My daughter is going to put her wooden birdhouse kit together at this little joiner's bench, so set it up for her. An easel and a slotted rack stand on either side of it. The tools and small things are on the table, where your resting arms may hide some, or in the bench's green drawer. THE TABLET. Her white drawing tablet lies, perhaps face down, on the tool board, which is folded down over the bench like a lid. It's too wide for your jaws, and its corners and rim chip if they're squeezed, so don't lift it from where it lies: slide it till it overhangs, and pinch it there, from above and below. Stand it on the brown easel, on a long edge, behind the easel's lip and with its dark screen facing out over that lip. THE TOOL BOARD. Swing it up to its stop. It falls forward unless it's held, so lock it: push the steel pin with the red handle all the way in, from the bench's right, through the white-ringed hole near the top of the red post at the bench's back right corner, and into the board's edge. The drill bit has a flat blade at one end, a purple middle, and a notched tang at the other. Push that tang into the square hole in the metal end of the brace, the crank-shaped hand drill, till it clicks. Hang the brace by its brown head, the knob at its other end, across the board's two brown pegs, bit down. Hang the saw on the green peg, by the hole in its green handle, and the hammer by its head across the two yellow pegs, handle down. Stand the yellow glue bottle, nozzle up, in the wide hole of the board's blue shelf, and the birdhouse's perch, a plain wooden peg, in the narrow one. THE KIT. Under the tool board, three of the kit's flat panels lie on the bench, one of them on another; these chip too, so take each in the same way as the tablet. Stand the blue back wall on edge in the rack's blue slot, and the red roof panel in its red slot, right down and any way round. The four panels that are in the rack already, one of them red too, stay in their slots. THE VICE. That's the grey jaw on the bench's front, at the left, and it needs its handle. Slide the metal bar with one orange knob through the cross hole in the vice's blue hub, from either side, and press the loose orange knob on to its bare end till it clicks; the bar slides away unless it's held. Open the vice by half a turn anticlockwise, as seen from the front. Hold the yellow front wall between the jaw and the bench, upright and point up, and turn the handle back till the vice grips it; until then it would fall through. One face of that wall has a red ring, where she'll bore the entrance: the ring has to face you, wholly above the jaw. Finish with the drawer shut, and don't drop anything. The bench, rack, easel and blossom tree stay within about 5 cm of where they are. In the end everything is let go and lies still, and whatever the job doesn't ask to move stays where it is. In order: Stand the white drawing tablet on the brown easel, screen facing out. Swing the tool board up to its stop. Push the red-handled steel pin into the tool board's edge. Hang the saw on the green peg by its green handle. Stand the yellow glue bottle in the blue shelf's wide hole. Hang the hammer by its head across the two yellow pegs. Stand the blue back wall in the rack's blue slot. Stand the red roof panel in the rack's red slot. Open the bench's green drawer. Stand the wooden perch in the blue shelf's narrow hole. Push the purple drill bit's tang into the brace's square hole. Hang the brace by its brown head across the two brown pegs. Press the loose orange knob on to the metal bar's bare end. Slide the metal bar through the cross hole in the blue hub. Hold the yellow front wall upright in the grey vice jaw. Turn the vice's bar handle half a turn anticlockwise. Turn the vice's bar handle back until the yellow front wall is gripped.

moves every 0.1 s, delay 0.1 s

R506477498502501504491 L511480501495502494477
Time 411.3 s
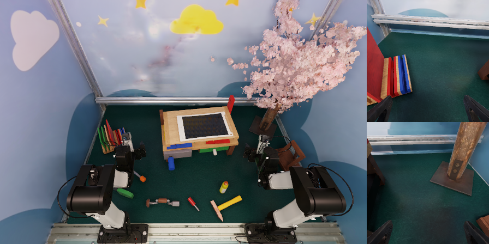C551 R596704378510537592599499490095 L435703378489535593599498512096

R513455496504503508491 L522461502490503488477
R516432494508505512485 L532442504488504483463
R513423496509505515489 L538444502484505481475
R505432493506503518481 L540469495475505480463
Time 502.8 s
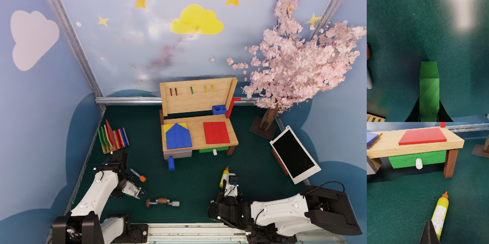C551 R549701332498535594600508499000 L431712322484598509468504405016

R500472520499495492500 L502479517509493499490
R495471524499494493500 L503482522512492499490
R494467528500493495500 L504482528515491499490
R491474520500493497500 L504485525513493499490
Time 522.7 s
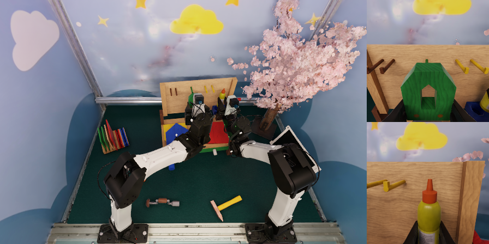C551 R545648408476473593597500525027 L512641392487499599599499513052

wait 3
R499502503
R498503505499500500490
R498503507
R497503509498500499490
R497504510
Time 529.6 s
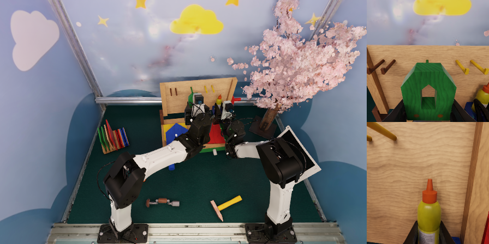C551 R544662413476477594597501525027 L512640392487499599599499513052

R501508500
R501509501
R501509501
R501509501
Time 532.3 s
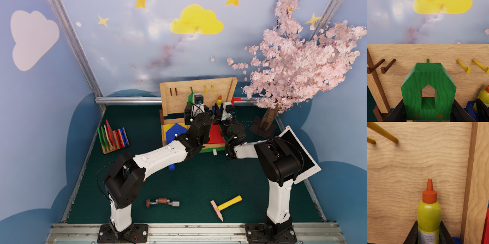C551 R544662412476473593597501525027 L511641392486501599599501514052

L500497512
L502500513
L503503514
L504505513
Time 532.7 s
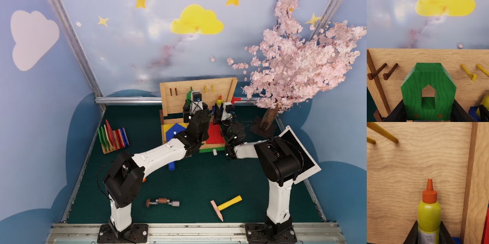C551 R544662412476473593597501525027 L510639395485500599599499515052

L503504513
L503503513
L503502511
L504502509
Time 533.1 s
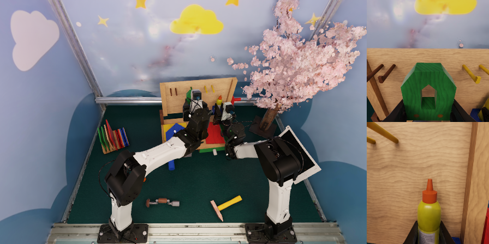C551 R544662412476473593597501525027 L510640397486500599599500514052

L504503507
L504503506
L504502506
L504503506
L503503505
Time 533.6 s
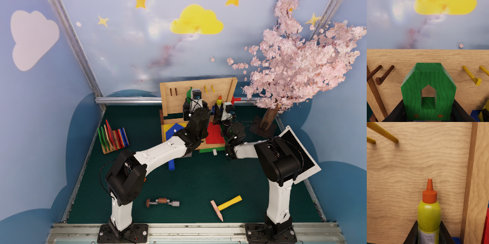C551 R544662412476473593597501525027 L511640398486500599599500514052

L501502503
L500500502
L500498502
L499498505
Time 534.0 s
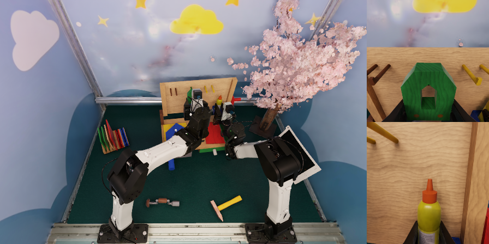C551 R544662412476473593597501525027 L511640399486500599599500514052

L499500507
L499501507
L499502507
L500501507
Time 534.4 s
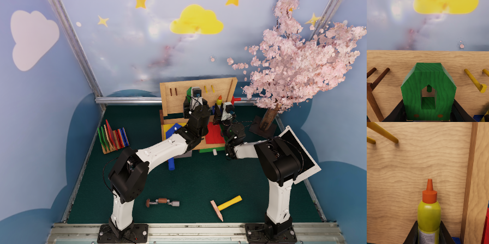C551 R544662412476473593597501525027 L510640401485500599599499515052

L500501507
L500501507
L500501508
L500501507
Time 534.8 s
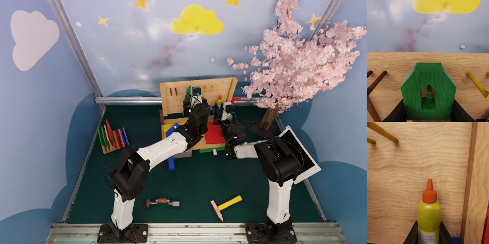C551 R544662412476473593597501525027 L510640403486500599599499514052

L500501507
L500501507
L500501507
L500501507
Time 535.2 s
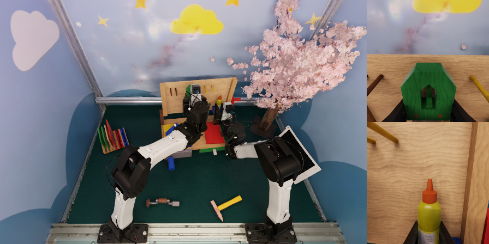C551 R544662412476473593597501525027 L510640406486500599599499514052

L500502508
L500502506
L500505504
L501508502
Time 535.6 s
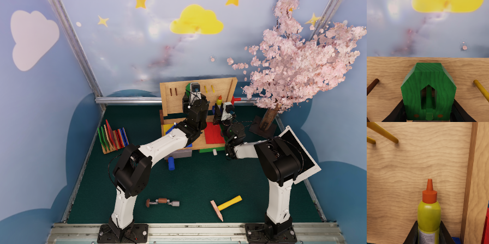C551 R544662412476473593597501525027 L509640408486500599599499514052

L501507501
L501509500
L500511500
L500511500
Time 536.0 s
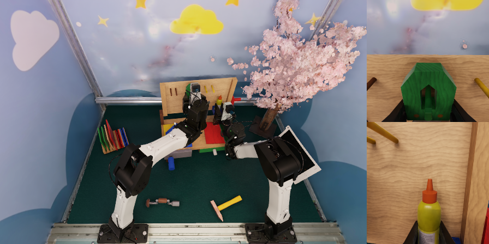C551 R544662412476473593597501525027 L510641408486501599599500514052

L500515500
L500517500
L500515500
L500512499
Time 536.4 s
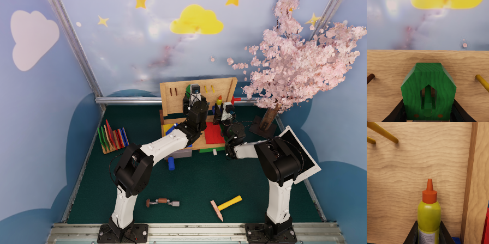C551 R544662412476473593597501525027 L510644408486501599599500514052

L499509499
L499508499
L499508499
L499508499
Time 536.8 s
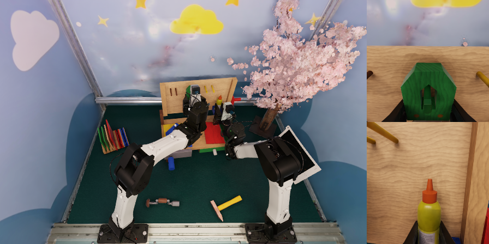C551 R544662412476473593597501525027 L510644408486500599599499514052

L500507499
L500506499
L500506499
L500507499
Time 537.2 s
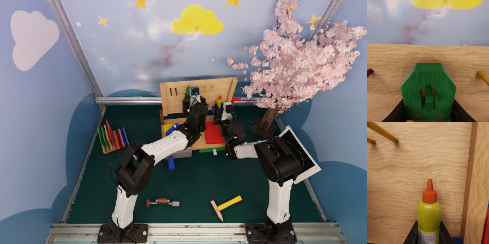C551 R544662412476473593597501525027 L510644408486499599599498514052

L500506499
L500500500500500500490
hold
hold
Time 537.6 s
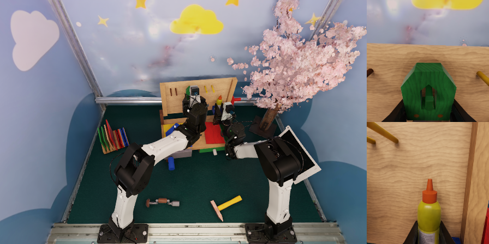C551 R544662412476473593597501525027 L510644408486499599599497513052

hold
R500499500500500500504
hold
R500498500500500500514
R500498500500500500510
R501497498501500500506
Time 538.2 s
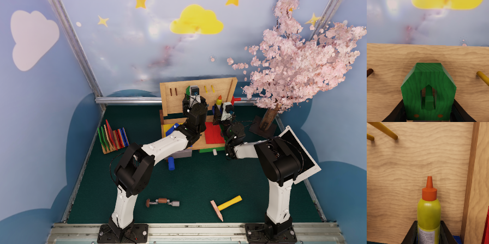C551 R544663413475476594597501526037 L510644408486499599599497513052

R503495497
R505498489
R507501480
R509502469501500500500
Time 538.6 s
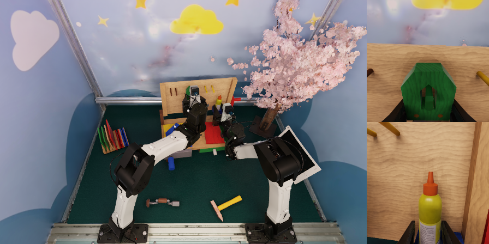C551 R545665410475475594597500526037 L510644408486499599599497513052

R510500463
R508498458500497497500
R505493455501495495500
R501461466511495499500
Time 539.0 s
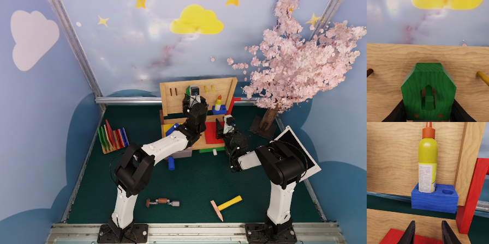C551 R549683399473495596596497526037 L510644408486499599599497513052

R496449466514491496500
R494457464512488492500
R494458468512488493500
R495460466511487491505
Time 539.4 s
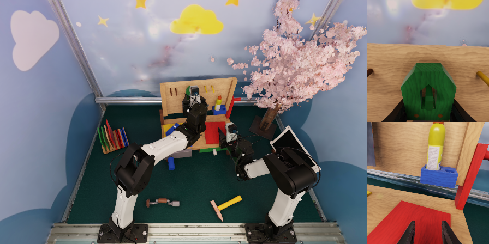C551 R551684388466503594593491534037 L510644408486499599599497513052

R494463465510485489505
R495468458508484486500
R493469457508482485500
R492474459507481484500 L500500500500500500518
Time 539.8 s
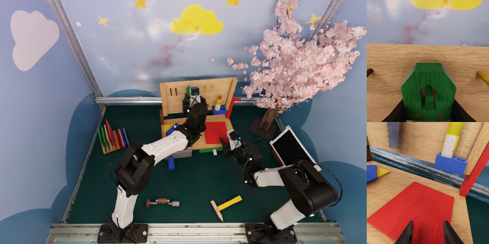C551 R552686377456515588586481547041 L510644408486499599599497513052

R492481460505481483500 L500500500500500500518
R492485461504481482506 L500500498500500500516
R492487461503481482506 L501498495
R493490461503481482505 L503497485
